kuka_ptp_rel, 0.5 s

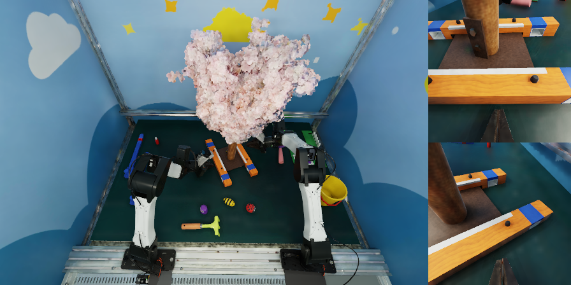R joints 7 149 119 -34 -60 -65, 551 -135 39, 19 87 -46, 98 -17 8, 0. L joints -14 122 58 24 47 31, 422 72 21, 33 -83 -44, -93 -37 1, 0. Camera -126 62 870, 64 0 -77, 1 -100 1

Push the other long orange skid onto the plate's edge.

R: PTP_REL {A1 0.09, A2 -0.07, A3 -0.16, A4 0.16, A5 0.08, A6 0.08}
